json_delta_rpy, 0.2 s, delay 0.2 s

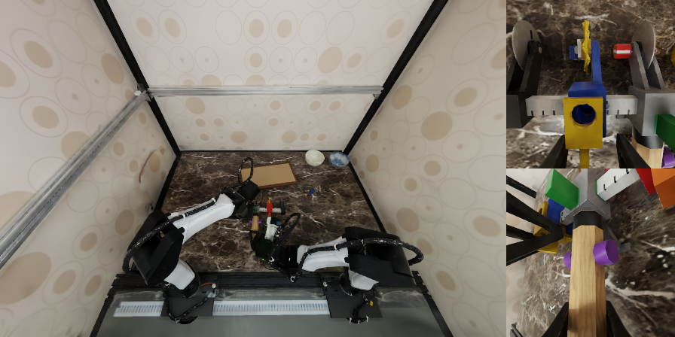R 181 57 59, 68 50 -54, -4 -71 -71, 28. L 265 109 84, 27 -4 -96, -6 -100 2, 46. Camera -55 64 799, 63 -1 -77, -1 -100 0

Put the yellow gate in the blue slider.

{"right": {"grip": 0.00}, "left": {"position": {"x": 4.8, "y": -1.6, "z": 0.9}, "rotation": {"roll": 0.0, "pitch": 0.0, "yaw": -0.2}, "grip": 0.48}}
